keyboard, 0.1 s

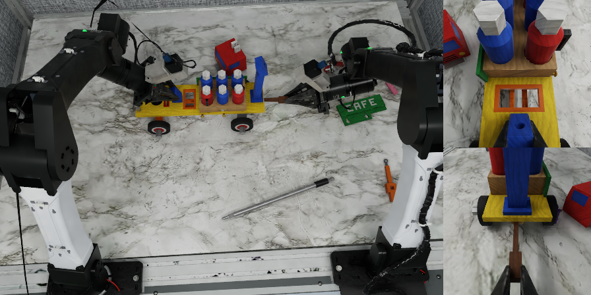R 160 735 433, -93 38 -4, -4 2 100, 11. L -122 698 425, 70 71 2, 4 -1 -100, 18. Camera 790, -1 93 38, 100 1 0

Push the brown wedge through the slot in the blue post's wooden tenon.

R> a1 x11 L> x18
